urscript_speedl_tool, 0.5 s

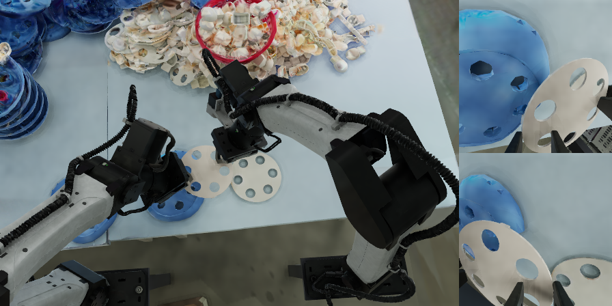R -17 758 225, -38 91 -18, 81 42 41, 26. L -105 751 171, 40 90 18, 80 -43 42, 26. Camera 829, -1 96 29, 100 1 0

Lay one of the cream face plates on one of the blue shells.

speedl(in_tool([0.023, -0.095, 0.059, 0.06, 0.09, 0.06]), a=5) # right
rq_move(188) # right
speedl(in_tool([-0.004, -0.095, -0.033, 0.00, -0.10, 0.12]), a=5) # left
rq_move(186) # left
